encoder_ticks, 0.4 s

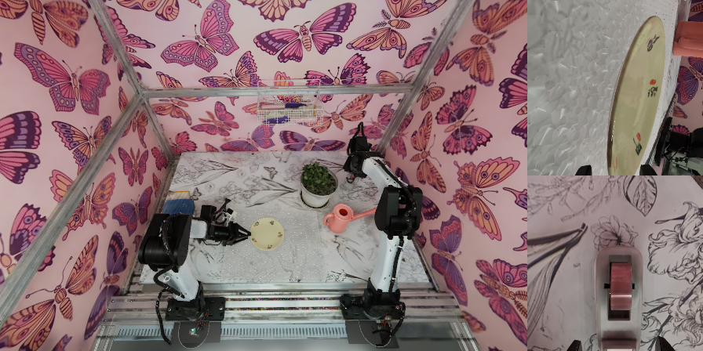R joints 0 124 106 -41 19 27, 536 -365 116, 47 -33 -82, -56 -83 1, 41. L joints -4 101 34 -4 60 -22, 260 138 29, 11 -88 -45, 7 -45 89, 27. Camera -117 60 895, 63 0 -78, -1 -100 -1
2045,3458,3252,1581,2267,2359,41,2000,3202,2433,2007,2732,1799,27

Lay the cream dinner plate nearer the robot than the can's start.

2025,3551,3286,1643,2260,2349,40,1953,3217,2420,2118,2712,1711,26
